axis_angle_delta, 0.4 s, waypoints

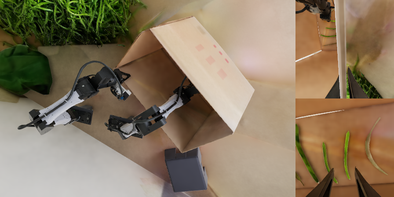R 389 -547 148, 53 -43 -74, -69 -72 -7, 46. L 314 -156 341, 28 -53 -80, -64 51 -57, 8. Camera 372 -441 1367, -14 15 -98, 20 -96 -18

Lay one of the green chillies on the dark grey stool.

right position: 1.9 -2.1 -4.8; rotation: 0.43 0.36 -0.83 0.6; gripper: 4.6
left gripper: 0.0
